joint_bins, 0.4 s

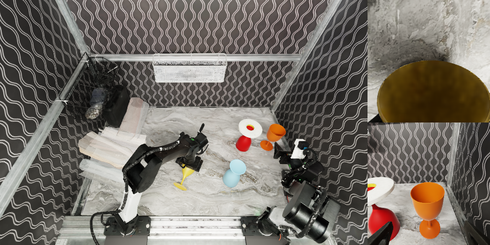R joints -41 75 18 51 -40 -3, 324 -447 179, 100 -3 -10, -3 -100 -2, 95. L joints -46 117 85 -54 -1 -21, 277 26 42, 5 -3 -100, -41 -91 0, 77. Camera -120 56 908, 63 0 -78, 0 -100 0

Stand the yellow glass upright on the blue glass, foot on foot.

128 128 128 128 128 128 255 130 86 123 131 145 156 96
